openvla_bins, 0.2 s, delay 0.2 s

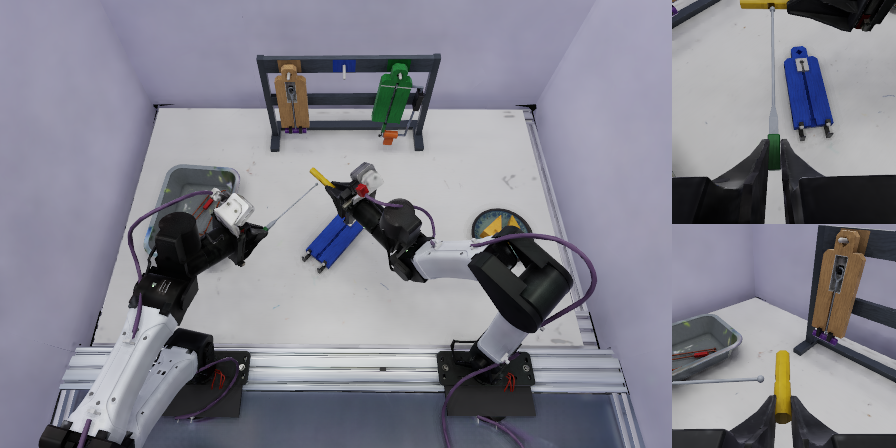R -8 -80 918, -68 -68 28, 73 -62 28, 13. L -153 13 866, 67 -46 59, 72 61 -34, 10. Camera 966, -1 -46 -89

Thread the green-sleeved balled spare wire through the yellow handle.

128 128 128 128 128 128 0 128 128 128 128 128 128 0
